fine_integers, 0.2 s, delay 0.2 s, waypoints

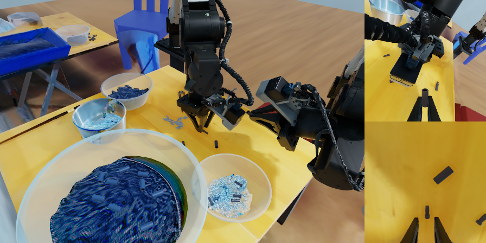R 261 90 17, -2 13 -99, 100 6 -1, 21. L 219 205 95, 10 -93 -34, -86 -26 45, 8. Camera 604 390 413, -51 -57 -65, -74 67 1
26140,9004,1725,-20749,-22098,-1248,2052,21939,20456,9530,17715,-9344,7817,759

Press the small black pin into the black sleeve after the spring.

26052,8861,1384,-20692,-22186,-1125,2168,21953,20501,9513,17731,-9351,7768,0
